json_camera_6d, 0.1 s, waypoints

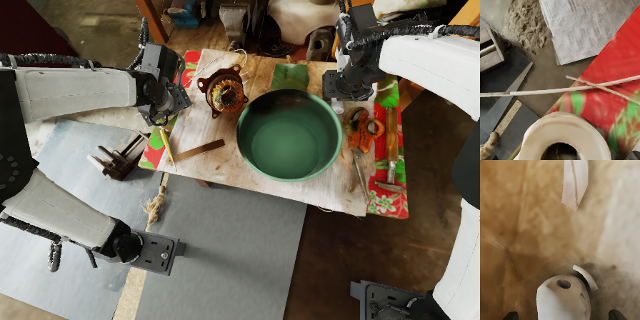R 259 -171 607, 12 7 99, 99 0 -12, 56. L -208 -154 658, -16 -10 98, 88 -46 10, 83. Camera 877, -10 -37 -92
{"right": {"position": [0.259, -0.171, 0.607], "rotation": [0.008, -0.998, 0.068, 0.993, 0.000, -0.116], "gripper": 0.056}, "left": {"position": [-0.208, -0.154, 0.658], "rotation": [-0.448, -0.880, -0.158, 0.880, -0.465, 0.097], "gripper": 0.083}}

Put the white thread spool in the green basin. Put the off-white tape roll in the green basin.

{"right": {"position": [0.258, -0.171, 0.607], "rotation": [0.009, -0.998, 0.069, 0.994, 0.001, -0.112], "gripper": 0.014}, "left": {"position": [-0.208, -0.154, 0.658], "rotation": [-0.451, -0.878, -0.159, 0.878, -0.469, 0.096], "gripper": 0.040}}
